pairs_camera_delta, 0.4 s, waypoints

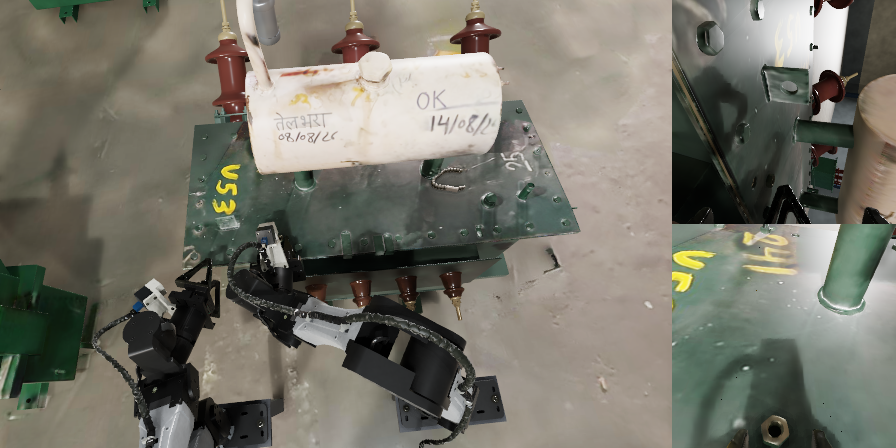R -121 40 820, -9 -68 73, 99 -16 -3, 31. L -248 101 759, 19 -72 66, 4 -67 -74, 71. Camera 803, -1 -38 -92

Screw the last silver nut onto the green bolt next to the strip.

R: position x=-4 y=-2 z=+20 rotation rx=-6.9 ry=-3.4 rz=-5.1 grip=+1 | L: position x=+0 y=+1 z=+1 rotation rx=-0.4 ry=+0.0 rz=+0.0 grip=+1
